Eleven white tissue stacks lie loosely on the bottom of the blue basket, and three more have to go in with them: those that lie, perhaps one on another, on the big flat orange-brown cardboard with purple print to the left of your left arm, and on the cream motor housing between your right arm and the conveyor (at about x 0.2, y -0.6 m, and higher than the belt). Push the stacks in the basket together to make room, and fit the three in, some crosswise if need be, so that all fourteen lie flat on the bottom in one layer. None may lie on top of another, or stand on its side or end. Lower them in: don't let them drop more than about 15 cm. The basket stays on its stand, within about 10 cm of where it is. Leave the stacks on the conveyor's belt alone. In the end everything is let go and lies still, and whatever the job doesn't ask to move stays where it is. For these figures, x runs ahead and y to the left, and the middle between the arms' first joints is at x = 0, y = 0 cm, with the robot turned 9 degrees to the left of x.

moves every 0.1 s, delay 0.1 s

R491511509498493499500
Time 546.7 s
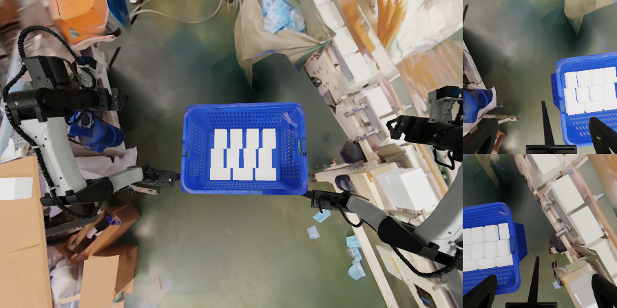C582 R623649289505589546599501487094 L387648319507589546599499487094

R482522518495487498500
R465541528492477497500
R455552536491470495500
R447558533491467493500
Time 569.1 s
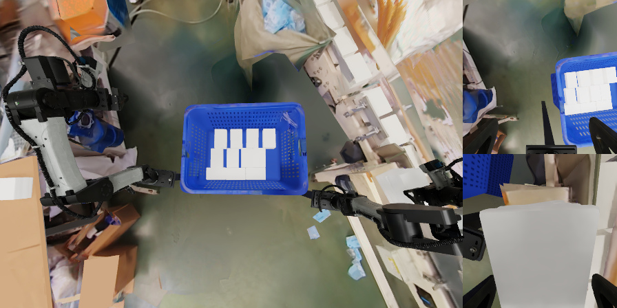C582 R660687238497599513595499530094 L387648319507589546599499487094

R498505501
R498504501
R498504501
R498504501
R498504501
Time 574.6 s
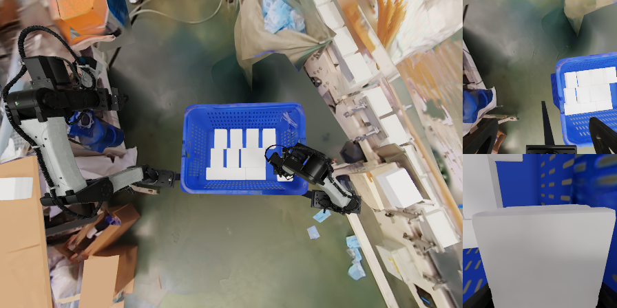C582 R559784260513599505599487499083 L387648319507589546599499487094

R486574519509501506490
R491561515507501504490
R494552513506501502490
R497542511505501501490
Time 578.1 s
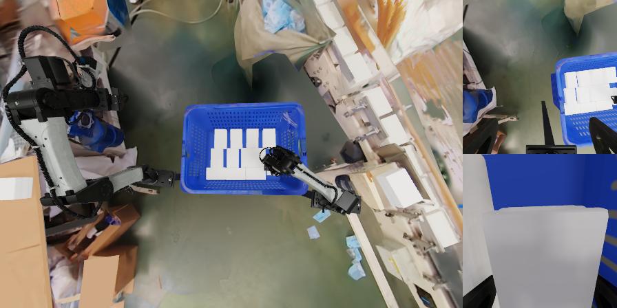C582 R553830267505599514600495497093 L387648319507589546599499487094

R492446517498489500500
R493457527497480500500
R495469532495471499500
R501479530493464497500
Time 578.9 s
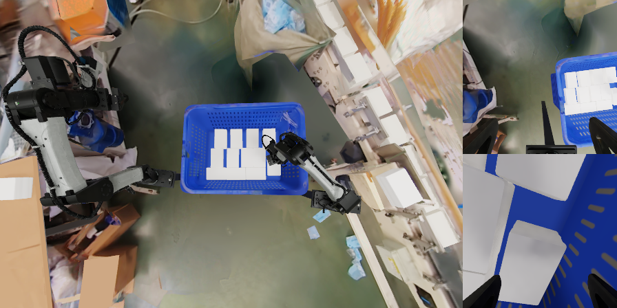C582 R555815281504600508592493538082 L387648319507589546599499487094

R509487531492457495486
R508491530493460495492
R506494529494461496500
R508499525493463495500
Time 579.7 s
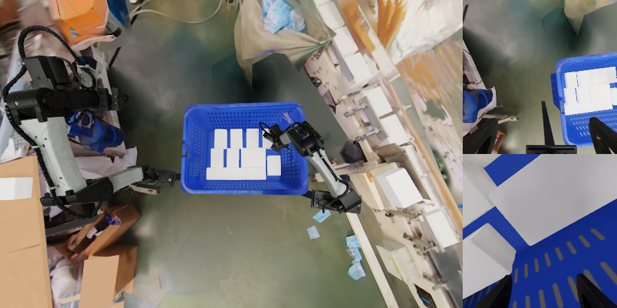C582 R559815302508600504547493588064 L387648319507589546599499487094

R513514509490467494500
R512512512491468495500
R510511512491468495500
R509507502491476496500
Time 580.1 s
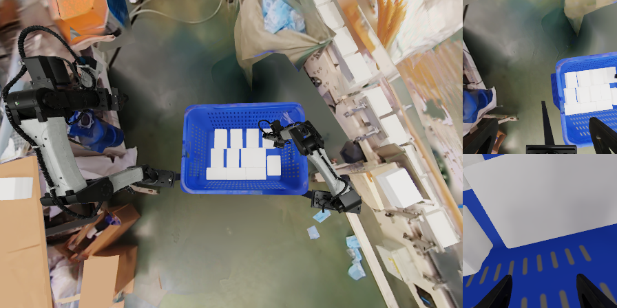C582 R562819309511599502520495598064 L387648319507589546599499487094

R507504494492484497500
R505502488493491498500
R503502489495495499500
R502502491496497499500
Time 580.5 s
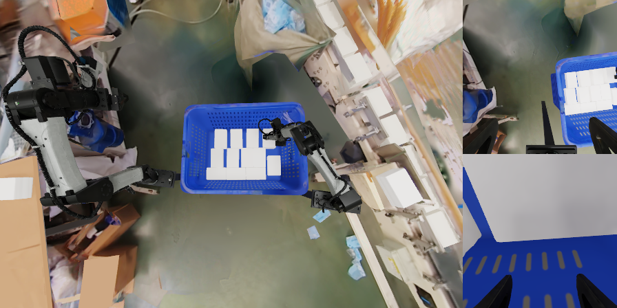C582 R563820311514599500505499600064 L387648319507589546599499487094

R501502492496497499500
R501502493497498500500
R500501495
R499500498
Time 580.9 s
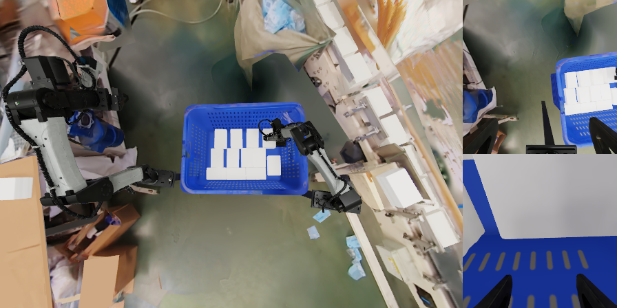C582 R564821310515599498503501600064 L387648319507589546599499487094

R498500498
R498500498
R499500498
hold
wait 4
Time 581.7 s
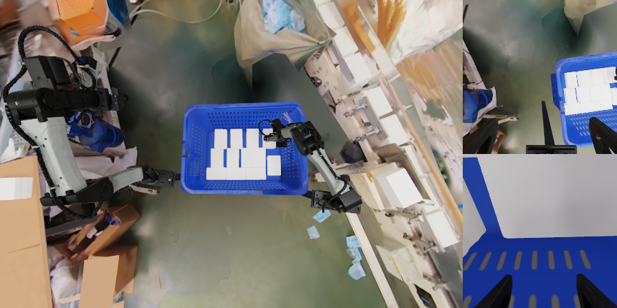C582 R565821309515599498502502600064 L387648319507589546599499487094

R498499502
R498499503
R497499503
R499501503500500500500
R500503503500501499500
R502505503500501498500
R503507503
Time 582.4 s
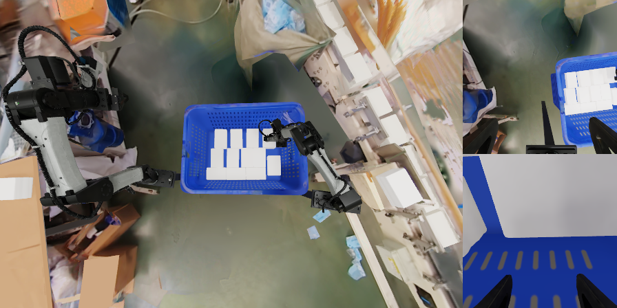C582 R565821309515599498502502600064 L387648319507589546599499487094

R506509500499501496500
R508510498499501495500
R508509498499501495500
R508508498499501495500
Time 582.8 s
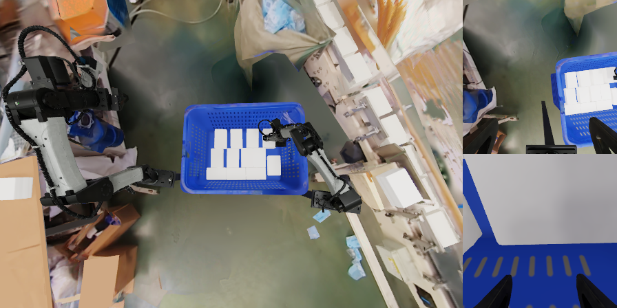C582 R564823310515599498502502600064 L387648319507589546599499487094

R508508500500501495500
R507508501500501495500
R507508501500501495500
R507508501500501495500
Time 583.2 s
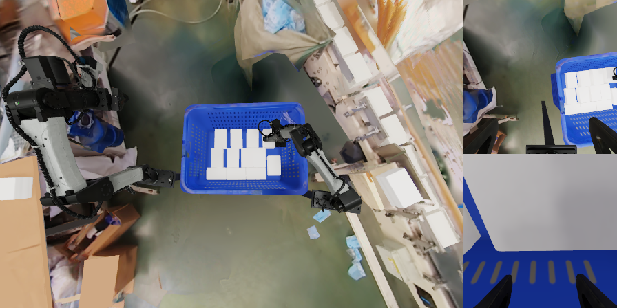C582 R564826310516599497502503600064 L387648319507589546599499487094

R507508500500501495500
R507508500500501495500
R506508500500501495500
R506507500500501496500
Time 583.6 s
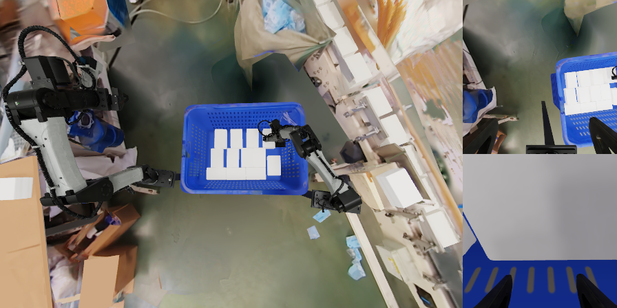C582 R564828310516599497502503600064 L387648319507589546599499487094

R506507500501501496500
R507507499501501496500
R506507500501501496500
R505507501501501496500
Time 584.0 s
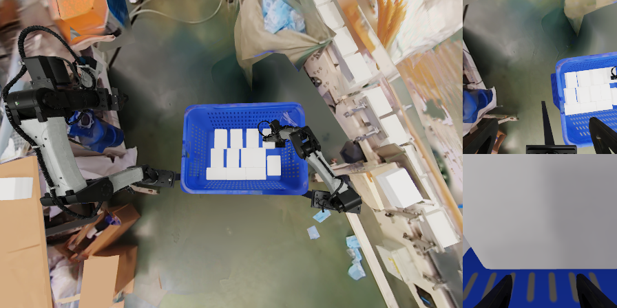C582 R565830310516599497502503600064 L387648319507589546599499487094

R505507502501501496500
R505506502501501496500
R506506500500501496500
R506506499500501496500
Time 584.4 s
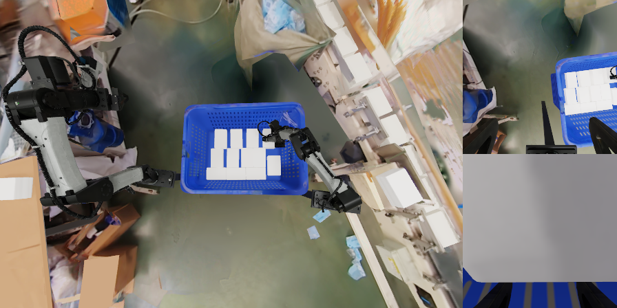C582 R564832310516599497502502600064 L387648319507589546599499487094

R505506499500501496500
R505506499500501496500
R505504499500501496500
R506502499500501496500
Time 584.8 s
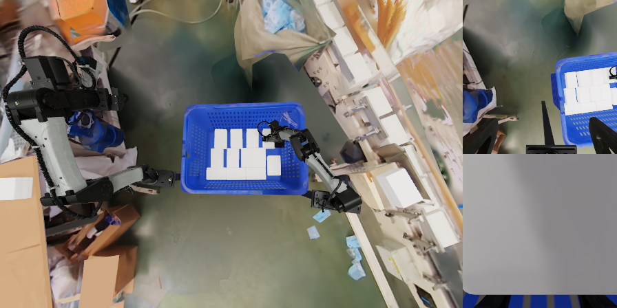C582 R564834310516599497502502600064 L387648319507589546599499487094

R506501499500501496500
R506501499500501496500
R506501499500501496500
R506501499500501496500
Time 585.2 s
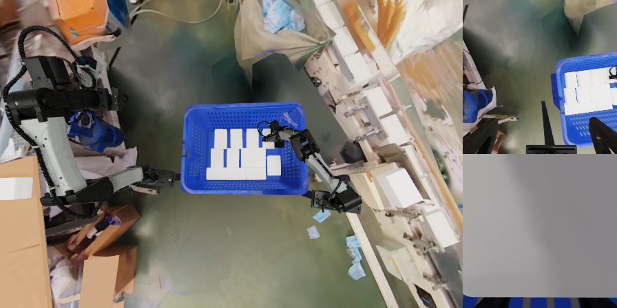C582 R564834310516599497502503600064 L387648319507589546599499487094

R506501498500501496500
R505501498501501497500
R505501498501501497500
R505501498
